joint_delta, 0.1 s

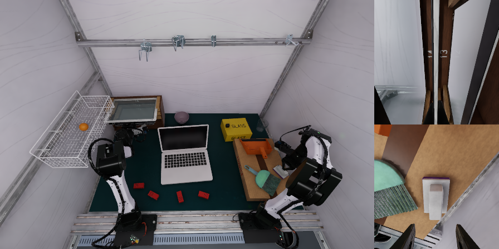R joints -39 96 81 -76 1 -67, 227 -487 134, -2 0 -100, 49 -87 0, 47. L joints 14 120 57 62 13 88, 549 408 155, 100 3 0, 0 0 -100, 5. Camera -134 52 890, 66 0 -75, -1 -100 0

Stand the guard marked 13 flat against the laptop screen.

R500498498501500505501 L506489478516511499495
